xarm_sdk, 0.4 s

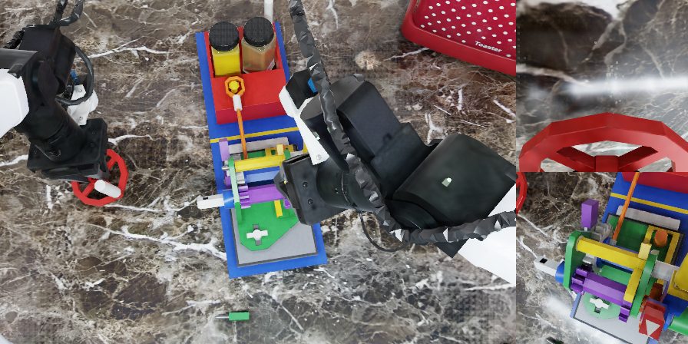R 239 -44 215, 35 44 -83, 45 -85 -26, 39. L 306 239 56, -11 -19 -98, 4 -98 19, 23. Camera 1 -2 853, 36 1 -93, 0 -100 -1
right.set_servo_cartesian([239.0, -44.0, 215.5, -162.6, -29.5, 19.0])
right.set_gripper_position(351)
left.set_servo_cartesian([306.3, 238.7, 56.3, 169.2, 6.4, 1.3])
left.set_gripper_position(208)

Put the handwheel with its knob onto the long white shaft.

right.set_servo_cartesian([216.7, 25.0, 194.4, -151.5, -29.3, 25.6])
right.set_gripper_position(356)
left.set_servo_cartesian([310.9, 192.8, 91.6, 156.1, -22.3, -20.6])
left.set_gripper_position(0)
